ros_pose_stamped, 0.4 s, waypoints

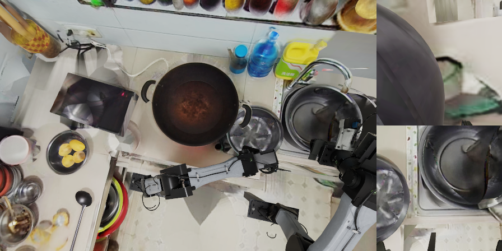R 279 -329 313, 50 -1 -87, 0 -100 1, 92. L 217 -127 71, 23 -14 -96, -97 9 -24, 39. Camera 131 29 1042, 17 13 -98, 20 -97 -10
right_pose: {position: {x: 0.2795, y: -0.3286, z: 0.3132}, orientation: {x: 0.967, y: 0.000, z: 0.256, w: 0.004}}
right_gripper: {position: 0.0922}
left_pose: {position: {x: 0.2173, y: -0.1269, z: 0.0714}, orientation: {x: -0.661, y: 0.738, z: -0.128, w: 0.040}}
left_gripper: {position: 0.0387}

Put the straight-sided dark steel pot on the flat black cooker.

right_pose: {position: {x: 0.2796, y: -0.3285, z: 0.3134}, orientation: {x: 0.966, y: 0.000, z: 0.257, w: 0.004}}
left_pose: {position: {x: 0.2211, y: -0.1299, z: 0.0632}, orientation: {x: -0.658, y: 0.741, z: -0.128, w: 0.038}}
left_gripper: {position: 0.0327}
